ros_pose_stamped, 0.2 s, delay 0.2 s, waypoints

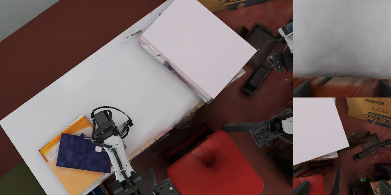R 274 -359 302, 45 -1 -89, -1 -100 1, 94. L 306 355 22, -6 25 -97, -98 -20 1, 94. Camera 275 182 1283, 9 -5 -99, -49 -87 0
right_pose: {position: {x: 0.2744, y: -0.3586, z: 0.3016}, orientation: {x: 0.973, y: -0.005, z: 0.230, w: 0.006}}
right_gripper: {position: 0.0940}
left_pose: {position: {x: 0.3057, y: 0.3551, z: 0.0219}, orientation: {x: -0.768, y: 0.627, z: 0.101, w: 0.078}}
left_gripper: {position: 0.0940}

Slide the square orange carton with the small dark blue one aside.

right_pose: {position: {x: 0.2744, y: -0.3586, z: 0.3014}, orientation: {x: 0.974, y: -0.005, z: 0.228, w: 0.005}}
left_pose: {position: {x: 0.3007, y: 0.3830, z: 0.0331}, orientation: {x: -0.771, y: 0.621, z: 0.103, w: 0.101}}
